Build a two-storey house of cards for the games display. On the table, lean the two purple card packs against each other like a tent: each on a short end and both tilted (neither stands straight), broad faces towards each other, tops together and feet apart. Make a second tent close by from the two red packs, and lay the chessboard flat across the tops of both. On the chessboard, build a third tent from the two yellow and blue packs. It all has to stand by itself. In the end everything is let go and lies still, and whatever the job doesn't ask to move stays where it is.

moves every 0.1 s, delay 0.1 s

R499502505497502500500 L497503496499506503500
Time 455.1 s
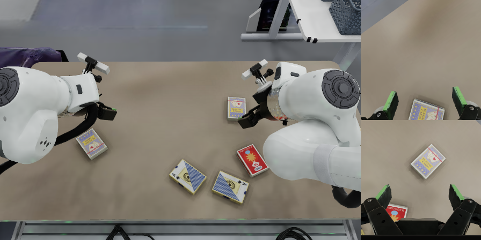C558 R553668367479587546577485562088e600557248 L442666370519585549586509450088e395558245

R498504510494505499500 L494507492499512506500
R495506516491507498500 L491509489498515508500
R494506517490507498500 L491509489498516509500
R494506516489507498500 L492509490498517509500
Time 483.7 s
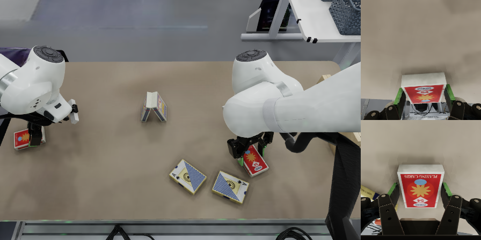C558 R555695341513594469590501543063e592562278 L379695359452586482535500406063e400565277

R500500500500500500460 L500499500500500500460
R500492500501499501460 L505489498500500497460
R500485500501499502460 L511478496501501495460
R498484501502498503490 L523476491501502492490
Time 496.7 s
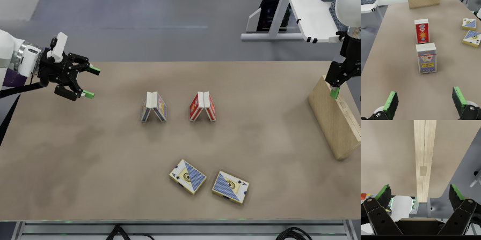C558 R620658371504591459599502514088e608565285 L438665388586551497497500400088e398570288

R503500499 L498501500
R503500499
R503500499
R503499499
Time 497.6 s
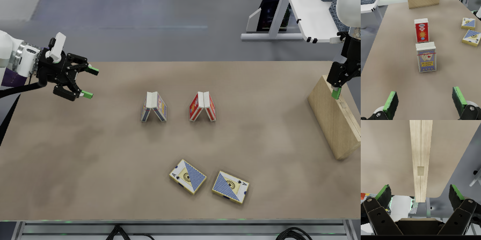C558 R621658371504591459599502514088e609565285 L437665388586551497496500400088e398570288

R499516500500500499480
R499521501500500500483
R500519501500501500493
R501509501
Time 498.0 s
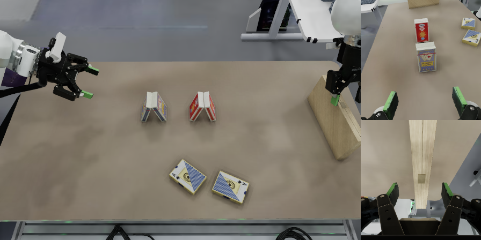C558 R620664370505591458599501514068e609566286 L437665388586551497496500400088e398570288

R500508501
R499509501
R500509501
R500508502
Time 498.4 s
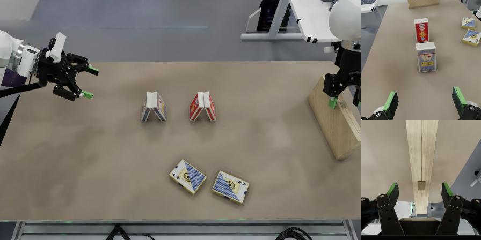C558 R620667370505591458599501513068e610566287 L437665388586551497496500400088e398570288

R500506502
R500507501
R500507501
R500507501
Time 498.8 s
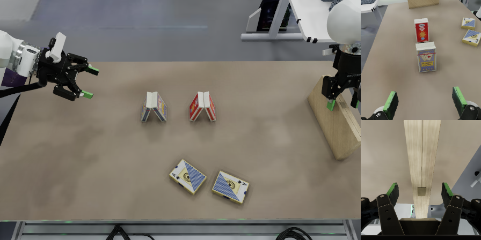C558 R620670370505591458599501513068e610567288 L437665388586551497496500400088e398570288

R500506501
R500505501
R500502501
R500502501
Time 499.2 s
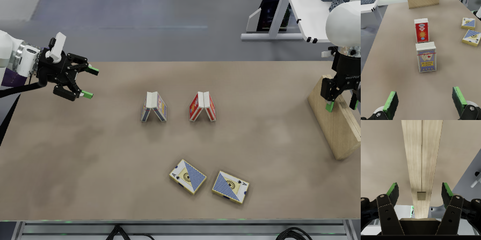C558 R620671371505591458599501513068e610567288 L437665388586551497496500400088e398570288

hold
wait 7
R500500501500500500460
R500499501500500501460
R500499500500500501460
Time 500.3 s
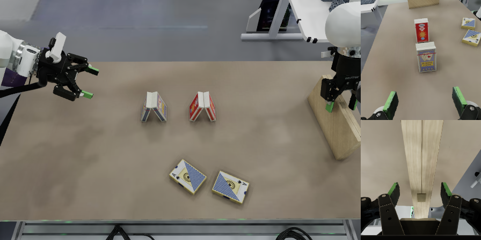C558 R620672371505591459599501513060e610567289 L437665388586551497496500400088e398570288

R500500500500500500460
R499500499500500500460
R499500499500500500464
R500500499500500500472
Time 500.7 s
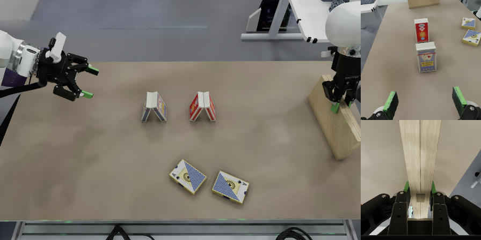C558 R620672371504591459599501513029e610567289 L437665388586551497496500400088e398570288

R500500499500500500472
R499488499501499500472
R498476499501499499490
R484474500504496496490
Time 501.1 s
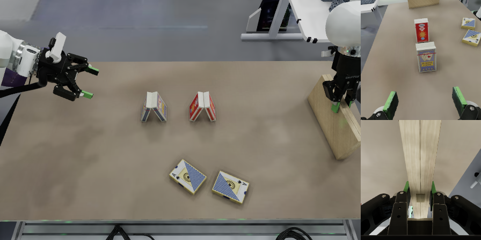C558 R620670371505591459599501514029e609567287 L437665388586551497496500400088e398570288

R471481501507494494490
R469492501507494494490
R473493499506495494490
R474493502506495494490
